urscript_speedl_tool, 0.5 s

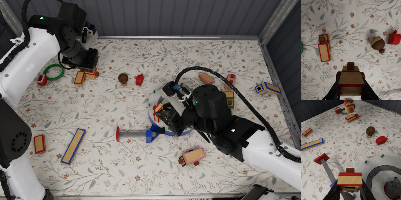R 43 550 269, -71 53 45, 59 11 80, 31. L -203 549 443, 8 94 33, 97 0 -23, 31. Camera 709, 1 87 49, 100 -2 0

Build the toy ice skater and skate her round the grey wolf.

speedl(in_tool([-0.010, 0.001, -0.004, 0.10, -0.19, 0.67]), a=5) # right
rq_move(255) # right
speedl(in_tool([0.000, -0.001, 0.000, 0.00, 0.00, 0.00]), a=5) # left
rq_move(255) # left
